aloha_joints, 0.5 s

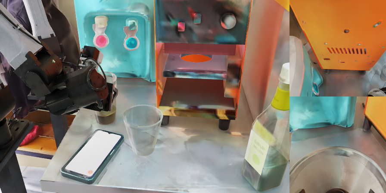R joints -5 76 25 -12 -66 -63, 232 -29 98, 26 90 -35, 96 -27 2, 69. L joints -51 56 99 -84 -41 -30, 192 112 418, 86 -2 -50, -3 -100 -1, 92. Camera 437 -721 499, -12 85 -51, 99 12 -2
[-0.892, 0.975, 1.725, -1.472, -0.709, -0.523, 1.00, -0.083, 1.325, 0.433, -0.205, -1.151, -1.092, 0.75]

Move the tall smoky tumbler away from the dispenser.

[-0.892, 0.975, 1.725, -1.472, -0.709, -0.523, 1.00, -0.085, 1.327, 0.442, -0.246, -1.143, -1.103, 0.64]
